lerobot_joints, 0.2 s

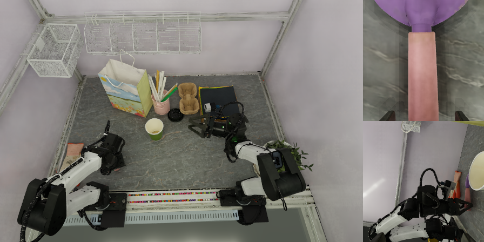R joints 14 76 23 56 -62 84, 260 -85 230, 24 97 3, 15 -1 -99, 70. L joints -18 61 24 -42 -8 -40, 166 276 22, 20 9 -97, 38 -93 -1, 54. Camera -174 -30 955, 53 -2 -85, -3 -100 0
{"right_j1.pos": 14.3, "right_j2.pos": 76.5, "right_j3.pos": 23.0, "right_j4.pos": 56.3, "right_j5.pos": -61.6, "right_j6.pos": 83.6, "right_grip.pos": 76, "left_j1.pos": -17.8, "left_j2.pos": 61.2, "left_j3.pos": 23.8, "left_j4.pos": -42.2, "left_j5.pos": -8.5, "left_j6.pos": -39.8, "left_grip.pos": 59}

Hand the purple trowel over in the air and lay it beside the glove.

{"right_j1.pos": 14.3, "right_j2.pos": 76.5, "right_j3.pos": 23.0, "right_j4.pos": 56.3, "right_j5.pos": -61.6, "right_j6.pos": 83.6, "right_grip.pos": 76, "left_j1.pos": -17.7, "left_j2.pos": 56.6, "left_j3.pos": 32.7, "left_j4.pos": -55.6, "left_j5.pos": -8.5, "left_j6.pos": -39.6, "left_grip.pos": 60}
